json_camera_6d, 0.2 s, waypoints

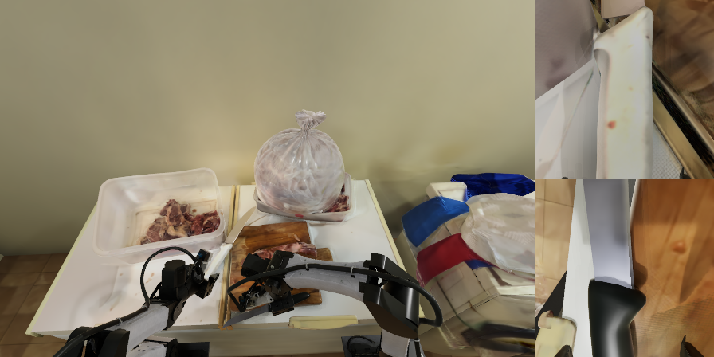R 33 378 768, 1 66 75, -26 -72 64, 59. L -206 329 869, 38 -7 92, 88 34 -34, 59. Camera 886, -3 -67 -74
{"right": {"position": [0.033, 0.378, 0.768], "rotation": [-0.966, 0.203, -0.161, -0.259, -0.721, 0.643], "gripper": 0.059}, "left": {"position": [-0.206, 0.329, 0.869], "rotation": [0.290, -0.939, -0.184, 0.880, 0.337, -0.336], "gripper": 0.059}}

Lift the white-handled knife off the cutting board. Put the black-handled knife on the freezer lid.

{"right": {"position": [0.045, 0.391, 0.775], "rotation": [-0.965, 0.223, -0.140, -0.259, -0.703, 0.662], "gripper": 0.058}, "left": {"position": [-0.205, 0.333, 0.873], "rotation": [0.277, -0.946, -0.171, 0.885, 0.320, -0.338], "gripper": 0.058}}
